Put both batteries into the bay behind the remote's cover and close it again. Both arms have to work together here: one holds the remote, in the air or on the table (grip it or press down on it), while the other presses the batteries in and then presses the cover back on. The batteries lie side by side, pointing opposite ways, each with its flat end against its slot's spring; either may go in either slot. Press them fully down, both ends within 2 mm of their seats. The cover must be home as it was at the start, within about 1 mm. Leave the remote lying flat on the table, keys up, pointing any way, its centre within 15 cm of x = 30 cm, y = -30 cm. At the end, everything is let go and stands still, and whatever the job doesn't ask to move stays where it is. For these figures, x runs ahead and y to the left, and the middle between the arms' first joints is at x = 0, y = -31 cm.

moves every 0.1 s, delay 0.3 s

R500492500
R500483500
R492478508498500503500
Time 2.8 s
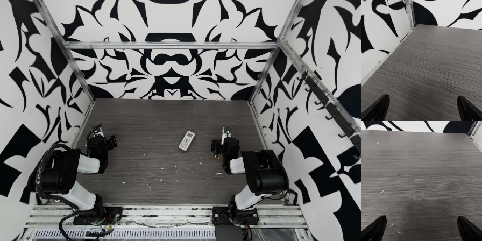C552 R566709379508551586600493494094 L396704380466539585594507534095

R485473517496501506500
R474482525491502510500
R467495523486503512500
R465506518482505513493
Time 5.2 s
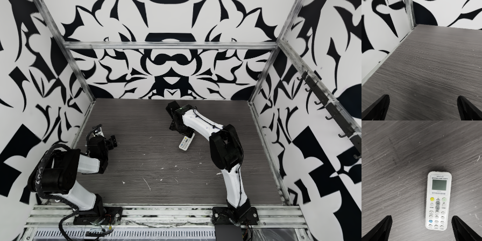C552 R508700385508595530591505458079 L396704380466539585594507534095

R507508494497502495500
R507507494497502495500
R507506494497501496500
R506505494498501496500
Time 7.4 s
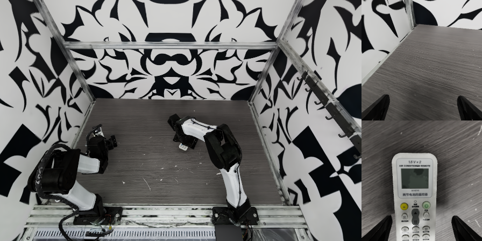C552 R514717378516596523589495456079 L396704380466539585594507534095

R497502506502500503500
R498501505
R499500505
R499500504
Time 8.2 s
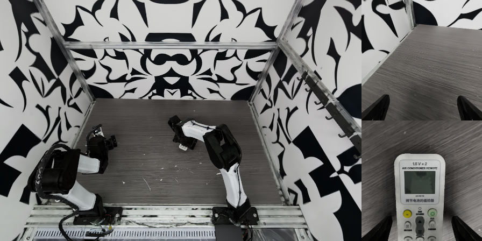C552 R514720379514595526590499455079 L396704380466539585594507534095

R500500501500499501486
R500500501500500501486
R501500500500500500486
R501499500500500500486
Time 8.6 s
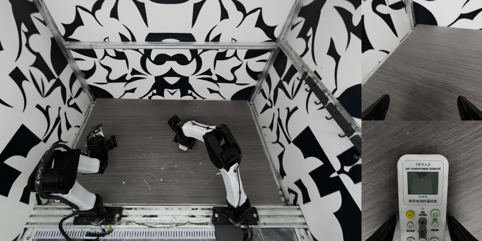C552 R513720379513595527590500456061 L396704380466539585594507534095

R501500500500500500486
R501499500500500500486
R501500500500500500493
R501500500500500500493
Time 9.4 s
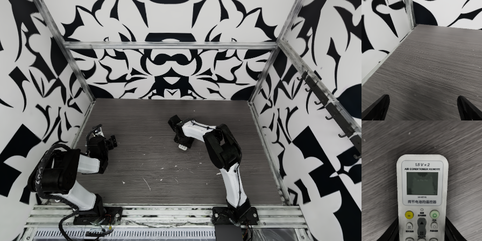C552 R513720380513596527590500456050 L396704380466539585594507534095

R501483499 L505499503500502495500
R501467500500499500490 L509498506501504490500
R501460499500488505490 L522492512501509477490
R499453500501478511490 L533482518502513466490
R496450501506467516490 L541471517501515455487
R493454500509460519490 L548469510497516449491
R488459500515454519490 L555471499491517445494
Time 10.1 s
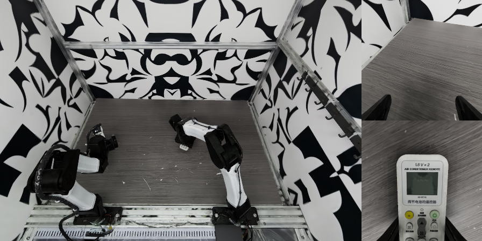C552 R515716378509597523593500463049 L401704381478545587595492529085

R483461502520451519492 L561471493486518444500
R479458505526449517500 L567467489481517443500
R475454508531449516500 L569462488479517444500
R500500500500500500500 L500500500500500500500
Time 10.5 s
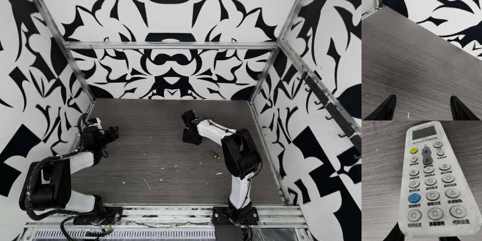C552 R519708375484595527599517498038 L414693385513548587583447516076

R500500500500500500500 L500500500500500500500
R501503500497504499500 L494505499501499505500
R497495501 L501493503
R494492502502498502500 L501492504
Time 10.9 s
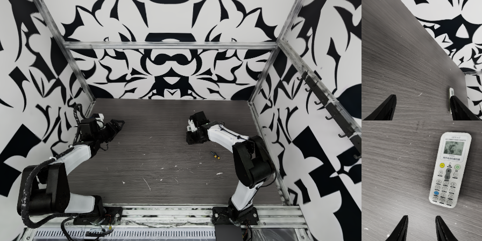C552 R519706375472591530595522521036 L423689384532550581568429517076

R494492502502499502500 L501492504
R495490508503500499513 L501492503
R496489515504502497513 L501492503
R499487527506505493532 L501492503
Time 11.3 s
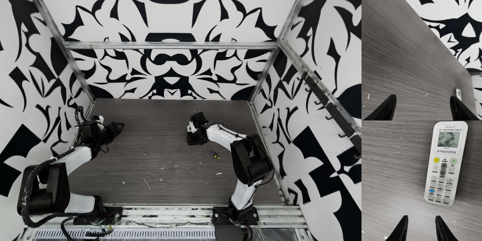C552 R520707374473592529595522521036 L423689384532550580568429518076

R501486539507508490525 L501494502
R503488542507510488518 L500497501
R504489540506510487506
R504491529505509489500
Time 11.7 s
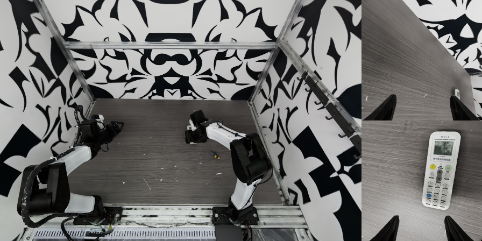C552 R520705378477592532597517519066 L423688385532549581568429516076

R502492521504507491500
R500494511502505494500
R498494507502503496500
R496494504502502498500
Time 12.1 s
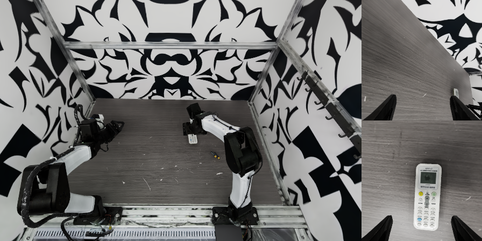C552 R522703390491592538599505512078 L423687385533549581568428516076

R495494504
R493494504
R493494504
R494495504
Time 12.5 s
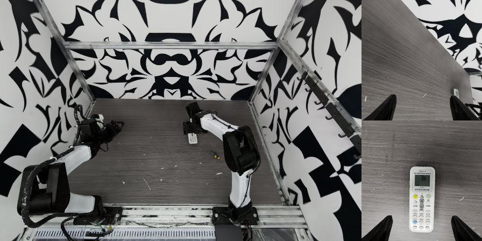C552 R523703391495592538599502510078 L423687385533549581568428516076

R497497503
R499499502
hold
hold
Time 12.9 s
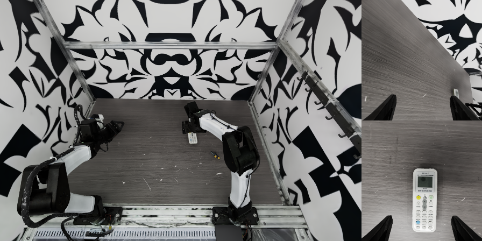C552 R522702391495592540599501510078 L423687385533549581568428516076

R501502500
R503505500499500500500
R505507500
R506509500498501500500
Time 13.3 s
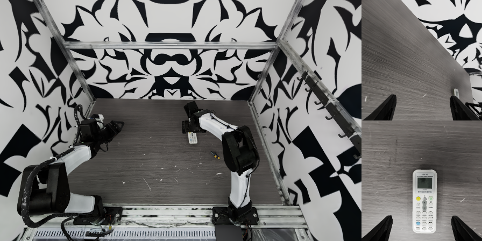C552 R522702392495592540600501509078 L423687385533549581568429516076

R505508500
R503506499
R503504499
R503503499
R503503499
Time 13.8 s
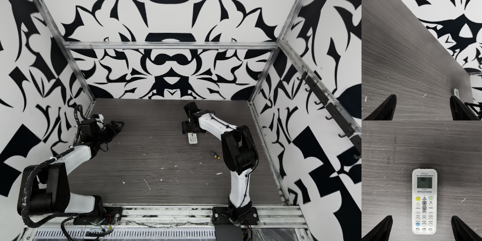C552 R522703392496592539600501509078 L423687385533549581568429516076

R503503499
R503503499
R502503499
R502503499
R500502499
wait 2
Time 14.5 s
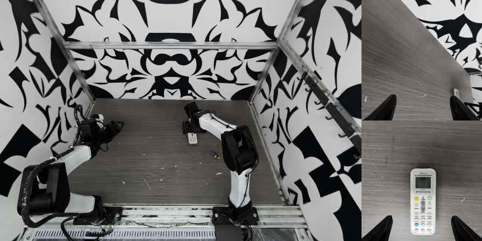C552 R522704392496592538600501508078 L423687385533549581568429516076

hold
hold
R500508501
R500518501
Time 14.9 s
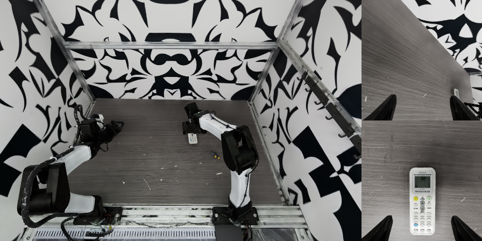C552 R523704391496592538600501508078 L423687385533549581568429516076

R500527501
R500532502
R499530503
R499526505
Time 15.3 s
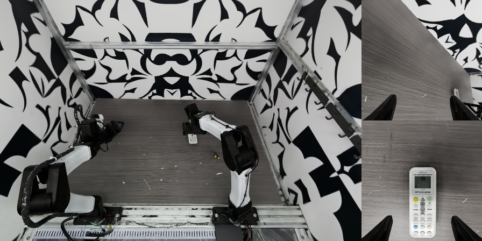C552 R523707391496592538600501509078 L423687385533549581568429516076

R498518506
R498513506
R498507505
R499503504
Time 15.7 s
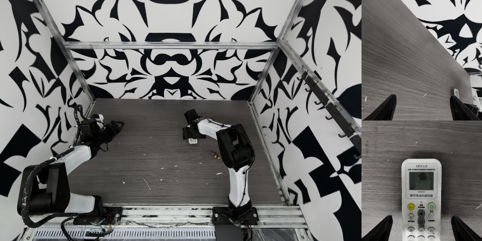C552 R523718390496593537600500509078 L423687385533549581568429516076

R500502502
R500502501
R501503500
R501502500
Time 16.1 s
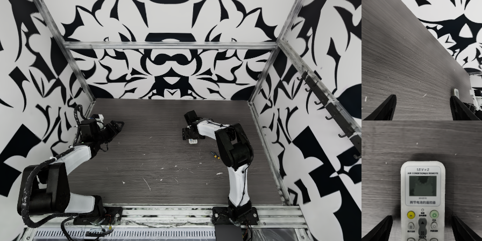C552 R522719392496592539600501509078 L423687385533549581568429516076

R501503500500500499493
R501502500500500499493
R500502500500500499486
R500501499500500500486
R500500500500500500486
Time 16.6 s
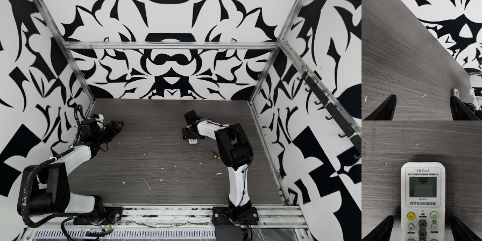C552 R522719392496592539600501509073 L423687385533549581568429516076

R500499500500500500486
R499499500500500500486
R499499500500500500486
R500499500500500500493
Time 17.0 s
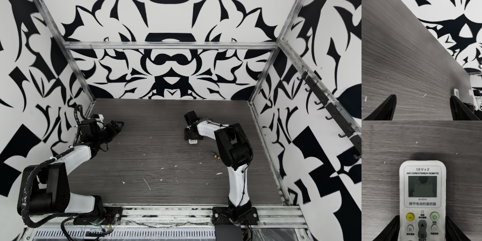C552 R523720392496592538600501509050 L423687385533549581568429516076

R500499500500500500493
R499499500500500500493
hold
hold
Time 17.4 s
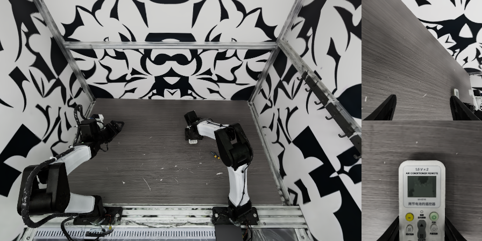C552 R523720392496592538600501509050 L423687385533549581568429516076

hold
R499482500500499500490 L507495501500501495500
R499466500501498500490 L515491501501502491500
R494457503504487503490 L534478501500505479500
R488449508509475507490 L551466501500509469500
R483445511515464510490 L567454496498514461500
R480445513520457511490 L573447491496517457500
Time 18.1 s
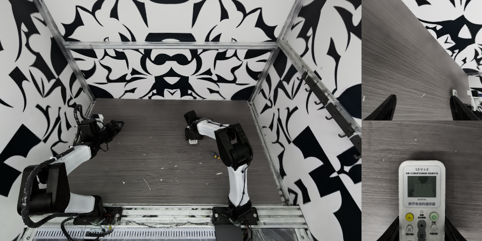C552 R523718391496593536600500510050 L424686385534548581565426517076

R477447510526453510490 L574445482491520456500
R475448507530451508490 L573445475488523456500
R472444505535450507490 L568447468484525460500
R469437506540450507490 L563450463482527463500
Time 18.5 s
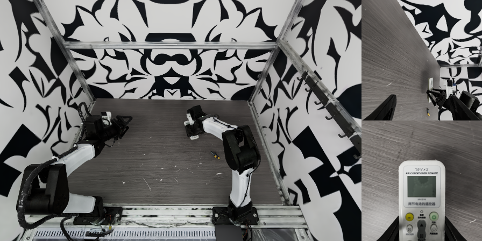C552 R520708393478589540592505539050 L442676385557535574538409513076

R466432505544452506490 L552456463482525470500
R464430502547453506490 L543462464483523475500
R462429497549454505490 L530472471486518483500
R462428493550455505490 L521479477490514488500
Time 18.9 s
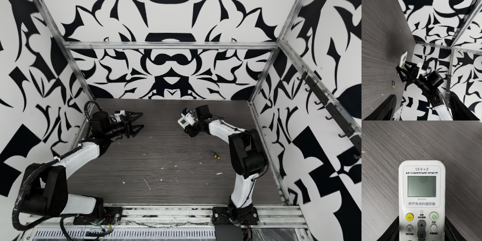C552 R514698393451575545562493578050 L464660376584515552503403524076

R461427488552457504490 L513486484494509493500
R460425482554459504490 L509491488496506495500
R461426476555461505490 L506494491498505497500
R462427471555463505490 L506495493499504498500
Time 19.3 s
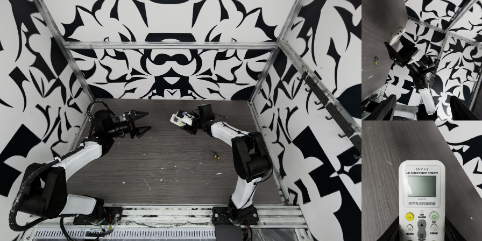C552 R506687393433558546531465589050 L470654370591509540494406534076

R466434470551467505490 L505497494499503499500
R473439471546472505490 L505497494499503499500
R481449475537479505490 L504497495
R487457479529484505490 L503498497
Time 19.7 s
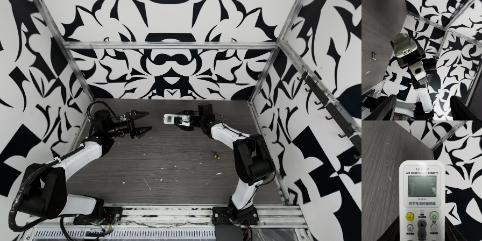C552 R495672388415536539500426567050 L471653369592507538492407536076

R491465483521489505490 L501499499
R494471486515492504490
R496474488511494504490
R496475489509495504490
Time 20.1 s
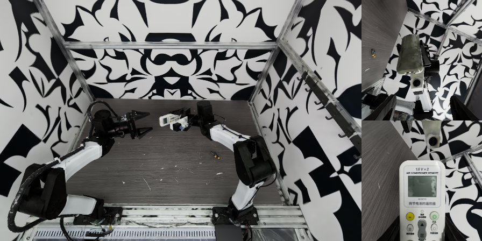C552 R491665385409525533492412546050 L472653368593507536493407537076

R497476489508496504490
R497476490508496504490
R497479491507497503490
R498485494504498502490
